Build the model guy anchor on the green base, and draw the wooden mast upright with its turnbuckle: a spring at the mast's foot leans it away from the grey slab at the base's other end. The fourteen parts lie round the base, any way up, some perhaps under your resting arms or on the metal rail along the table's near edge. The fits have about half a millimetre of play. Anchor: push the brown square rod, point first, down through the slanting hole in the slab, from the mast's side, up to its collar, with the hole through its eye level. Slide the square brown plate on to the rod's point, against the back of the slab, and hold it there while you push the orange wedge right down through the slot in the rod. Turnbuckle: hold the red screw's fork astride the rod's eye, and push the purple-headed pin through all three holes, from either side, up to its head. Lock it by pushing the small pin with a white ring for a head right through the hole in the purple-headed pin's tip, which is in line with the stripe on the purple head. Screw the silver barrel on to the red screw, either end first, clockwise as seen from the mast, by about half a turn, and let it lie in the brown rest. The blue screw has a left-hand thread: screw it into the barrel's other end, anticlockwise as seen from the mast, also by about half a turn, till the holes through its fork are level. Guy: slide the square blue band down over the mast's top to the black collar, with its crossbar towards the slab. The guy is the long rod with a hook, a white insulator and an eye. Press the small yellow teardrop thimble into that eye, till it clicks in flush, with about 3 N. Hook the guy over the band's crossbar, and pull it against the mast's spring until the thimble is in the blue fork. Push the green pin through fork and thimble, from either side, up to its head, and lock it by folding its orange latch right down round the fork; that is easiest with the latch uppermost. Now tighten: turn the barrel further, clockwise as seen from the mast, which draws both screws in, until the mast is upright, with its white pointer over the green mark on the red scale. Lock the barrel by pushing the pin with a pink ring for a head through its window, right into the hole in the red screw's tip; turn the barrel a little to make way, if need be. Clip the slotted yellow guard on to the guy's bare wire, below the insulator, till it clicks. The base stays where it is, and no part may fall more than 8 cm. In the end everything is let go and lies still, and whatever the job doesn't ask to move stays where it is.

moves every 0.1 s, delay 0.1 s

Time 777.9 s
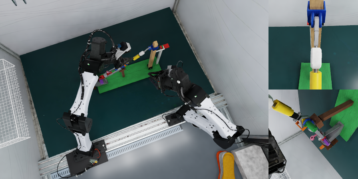C576 R516706320426550545522581446031 L492701346585540534537501407044

L497480493504501497500
L497480493504501497500
L497480493504501497500
L497480493504501498500
L496480493504500498500
L496480493504500498500
L497480493504500498500
L496480493504500498500
L496480493504500498500
L496480493504500498500
L496480493504500498500
L496480493504500498500
L497482494503501498500
L498489496
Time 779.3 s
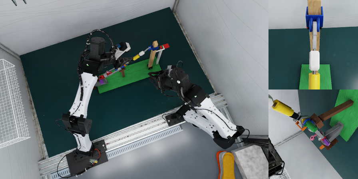C576 R516706320426550545522581446031 L491697345586538535537503407044

L500498498
L501502500
L501502500
L501502500
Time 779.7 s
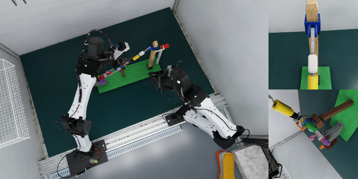C576 R516706320426550545522581446031 L491695344586537535536504407044

L500502501
L501502500
L500502501
L500502501
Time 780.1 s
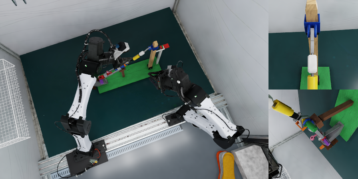C576 R516706320426550545522581446031 L491695344586537535536504407044

L500502501
L500502501
L500503501
L500502501
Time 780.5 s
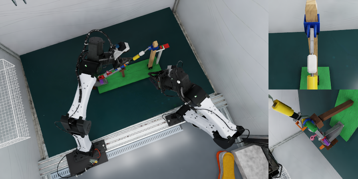C576 R516706320426550545522581446031 L491695344586536535536503407044

L500502501
L500503501
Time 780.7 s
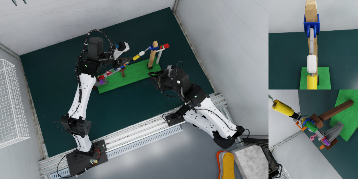C576 R516706320426550545522581446031 L491695344586536535536503407044

done
